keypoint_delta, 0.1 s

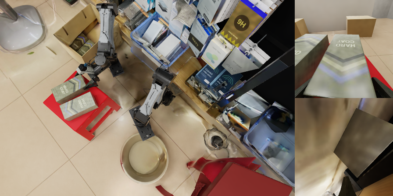R 186 1245 375, 72 64 26, 34 -66 67, 0. L -371 978 382, -79 18 -58, -59 2 81, 91. Camera 1304, 0 96 28, 100 0 0

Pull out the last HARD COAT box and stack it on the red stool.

R494488491504498490506498489 L500504500497501503504506497
